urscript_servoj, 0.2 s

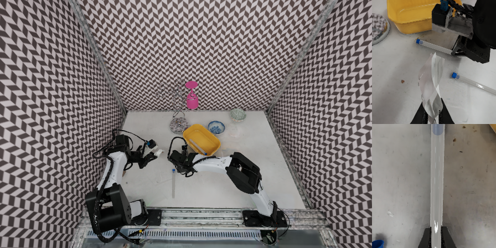R joints 63 125 89 -37 19 53, 268 89 20, 41 8 -91, 13 -99 -3, 12. L joints 16 73 51 -54 48 73, 261 250 151, 35 -68 -65, -89 -47 1, 12. Camera -116 67 894, 63 2 -78, 1 -100 -1
servoj([1.0923, 2.1850, 1.5461, -0.6406, 0.3341, 0.9171]) # right
rq_move(222) # right
servoj([0.2841, 1.2822, 0.8846, -0.9372, 0.8397, 1.2726]) # left
rq_move(223) # left

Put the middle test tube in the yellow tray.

servoj([1.0309, 2.0112, 1.3828, -0.4879, 0.1415, 0.7828]) # right
rq_move(255) # right
rq_move(255) # left
